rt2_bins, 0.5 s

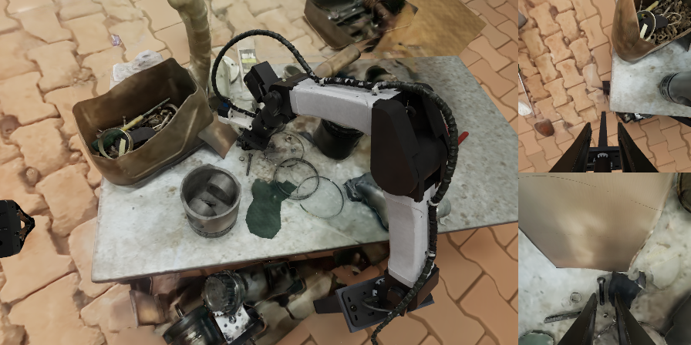R 448 -112 18, 18 27 -94, 82 -58 -1, 26. L 243 299 215, 41 -2 -91, -4 -100 0, 36. Camera 53 46 623, 43 -24 -87, -27 -96 13

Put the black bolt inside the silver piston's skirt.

0 129 127 129 126 127 127 248 128 128 128 128 128 128 155
